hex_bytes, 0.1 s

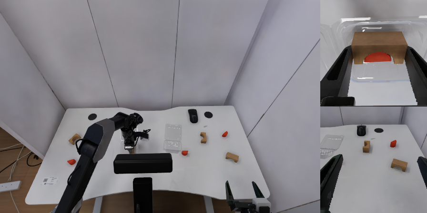R 298 649 177, 2 9 100, 100 2 -2, 92. L -165 852 438, 0 100 -1, 8 -1 -100, 59. Camera 891, 0 75 66, 100 0 0

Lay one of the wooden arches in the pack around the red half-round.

8008008008008008000007F680380B8008008006E0
